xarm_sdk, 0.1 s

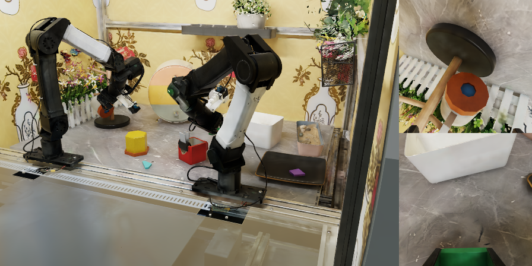R 226 -185 119, 76 -18 -63, -35 -92 -16, 43. L 337 288 130, 47 54 -70, -88 25 -40, 81. Camera -887 -568 528, 87 34 -34, 37 -93 0
right.set_servo_cartesian([225.9, -185.0, 118.6, -165.7, -49.6, -31.7])
right.set_gripper_position(389)
left.set_servo_cartesian([336.8, 288.2, 130.0, -150.2, 36.5, -86.9])
left.set_gripper_position(735)

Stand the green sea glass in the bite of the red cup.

right.set_servo_cartesian([232.0, -150.2, 127.3, -168.5, -58.2, -19.0])
right.set_gripper_position(326)
left.set_servo_cartesian([318.8, 245.6, 140.3, -156.1, 21.7, -88.2])
left.set_gripper_position(364)
